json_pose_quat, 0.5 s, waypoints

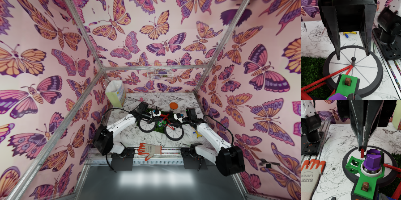R 193 -105 212, 2 97 -24, 100 -2 0, 42. L 208 -20 228, -15 -92 -37, -99 16 1, 3. Camera -116 49 883, 64 1 -77, 0 -100 -2
{"right": {"position": [0.193, -0.105, 0.212], "rotation": [0.429, -0.563, -0.553, -0.440], "gripper": 0.042}, "left": {"position": [0.208, -0.020, 0.228], "rotation": [0.429, 0.541, -0.627, 0.360], "gripper": 0.003}}

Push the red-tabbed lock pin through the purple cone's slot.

{"right": {"rotation": [0.430, -0.562, -0.553, -0.440]}, "left": {"position": [0.214, -0.019, 0.227], "rotation": [0.422, 0.544, -0.625, 0.368], "gripper": 0.000}}
